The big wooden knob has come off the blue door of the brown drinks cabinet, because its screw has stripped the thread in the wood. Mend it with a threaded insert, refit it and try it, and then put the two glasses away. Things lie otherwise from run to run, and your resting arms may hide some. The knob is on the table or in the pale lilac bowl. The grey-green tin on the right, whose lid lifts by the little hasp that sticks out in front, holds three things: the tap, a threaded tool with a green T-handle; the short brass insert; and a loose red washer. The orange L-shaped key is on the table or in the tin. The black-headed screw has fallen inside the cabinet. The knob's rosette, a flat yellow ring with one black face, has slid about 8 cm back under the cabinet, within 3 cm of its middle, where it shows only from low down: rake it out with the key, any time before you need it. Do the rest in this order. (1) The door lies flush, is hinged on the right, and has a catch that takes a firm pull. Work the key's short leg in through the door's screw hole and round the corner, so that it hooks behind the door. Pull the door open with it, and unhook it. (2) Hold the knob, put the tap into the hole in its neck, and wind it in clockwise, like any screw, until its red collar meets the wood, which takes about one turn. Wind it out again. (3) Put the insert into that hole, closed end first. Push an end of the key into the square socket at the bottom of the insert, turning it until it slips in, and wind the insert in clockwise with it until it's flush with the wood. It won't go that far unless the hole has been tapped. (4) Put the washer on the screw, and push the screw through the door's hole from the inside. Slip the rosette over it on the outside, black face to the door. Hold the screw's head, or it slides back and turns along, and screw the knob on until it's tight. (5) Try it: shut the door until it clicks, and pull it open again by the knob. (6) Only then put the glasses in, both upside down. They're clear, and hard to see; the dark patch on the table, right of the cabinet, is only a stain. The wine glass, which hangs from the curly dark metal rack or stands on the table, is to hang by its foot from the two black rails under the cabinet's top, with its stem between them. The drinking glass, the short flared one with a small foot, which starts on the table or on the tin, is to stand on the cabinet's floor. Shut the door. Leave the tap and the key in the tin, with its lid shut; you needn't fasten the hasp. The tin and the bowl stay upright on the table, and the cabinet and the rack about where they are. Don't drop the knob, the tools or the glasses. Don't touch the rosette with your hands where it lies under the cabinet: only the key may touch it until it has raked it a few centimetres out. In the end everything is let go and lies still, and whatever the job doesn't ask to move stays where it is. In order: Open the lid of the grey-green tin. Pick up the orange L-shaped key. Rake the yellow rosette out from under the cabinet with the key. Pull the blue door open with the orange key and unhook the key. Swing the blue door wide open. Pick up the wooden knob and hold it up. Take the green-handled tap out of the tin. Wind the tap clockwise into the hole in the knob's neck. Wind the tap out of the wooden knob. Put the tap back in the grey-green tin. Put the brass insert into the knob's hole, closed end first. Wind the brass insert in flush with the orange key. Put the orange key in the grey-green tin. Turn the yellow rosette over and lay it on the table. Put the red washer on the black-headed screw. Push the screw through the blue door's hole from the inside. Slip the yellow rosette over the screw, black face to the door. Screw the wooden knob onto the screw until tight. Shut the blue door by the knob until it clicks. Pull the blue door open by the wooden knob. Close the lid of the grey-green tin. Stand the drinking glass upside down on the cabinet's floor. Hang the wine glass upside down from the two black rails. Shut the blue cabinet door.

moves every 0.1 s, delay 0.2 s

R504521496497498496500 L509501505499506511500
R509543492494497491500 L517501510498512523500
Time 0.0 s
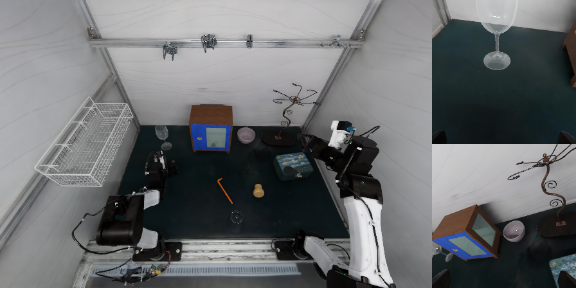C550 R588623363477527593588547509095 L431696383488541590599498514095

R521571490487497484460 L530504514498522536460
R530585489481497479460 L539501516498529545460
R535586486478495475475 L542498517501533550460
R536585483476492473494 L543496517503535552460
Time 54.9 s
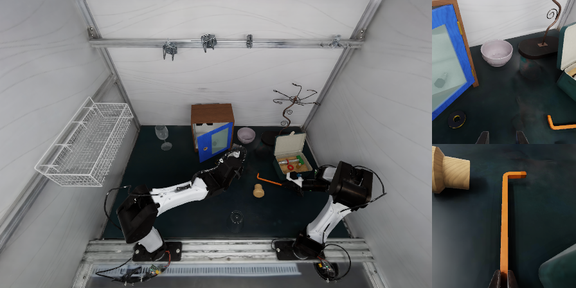C550 R590715360421554530531491595006 L523667370536541584592501460024

R491508485491501506495 L499498487497502501526
R490506485491501506495 L492494477497502502514
R490505485490501506494 L487490467497502502500
R490505485490501506495 L484483454497507499500
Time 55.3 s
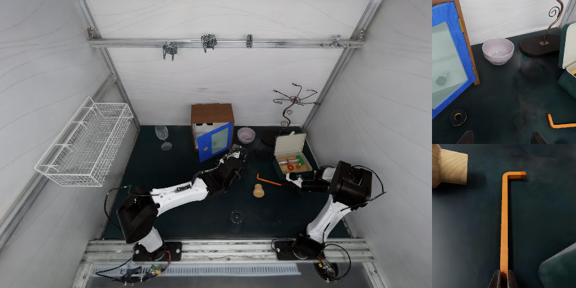C550 R590717360422554531531490595006 L523668369535542584592501461049

R490504484489501507495 L482485447495511498500
R491503485490501506495 L476483443496522493500
R493503487491501505495 L475479439497533487500
R495503489492501503495 L466478442504540485500
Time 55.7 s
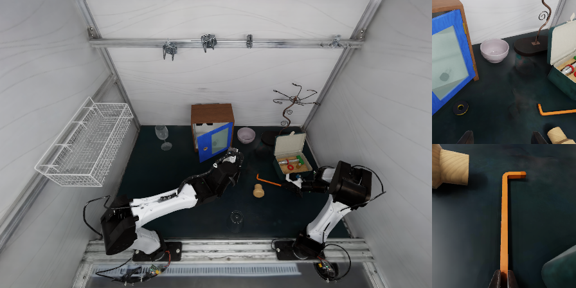C550 R589717359421553531531491595006 L518660358542541581590498456050

R498503493494500501495 L463475448512543484500
R499503496496500500495 L464481456518541489500
R500503498 L469484458521540493500
R502503500 L472489463520535497500
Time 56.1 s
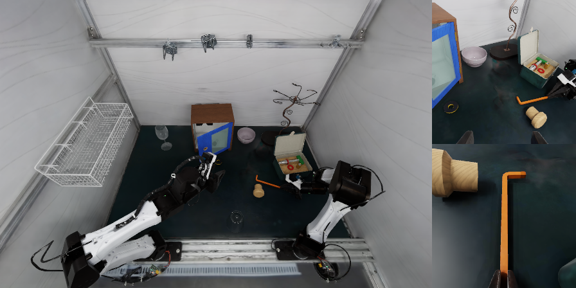C550 R587717357419551528532499595006 L501652346567527569574486434050

R502503500 L471493465518531499500
R502503500 L474497477512520501500
R501503500 L475499489508510501500
R501502500 L491504491503508501500
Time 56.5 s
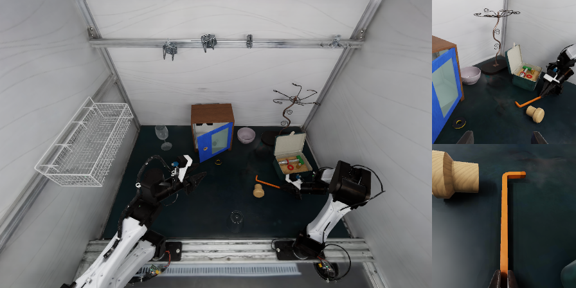C550 R587717357418551528532500595006 L484646343579511560561496421050

R501502500 L501506489501509501500
R502502500 L507506487501509501500
R501502500 L508507488500508501500
R501502500 L507507490500507501500
